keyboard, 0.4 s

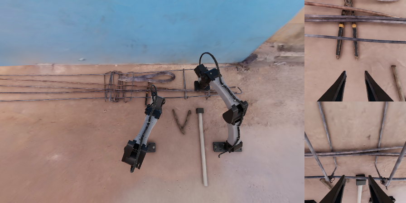R 341 967 345, 5 100 1, 100 -5 -1, 51. L 10 986 216, -2 92 39, 100 0 5, 42. Camera 1076, 0 97 25, 100 0 0

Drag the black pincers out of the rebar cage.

R> a1 f1 w1 L> d1
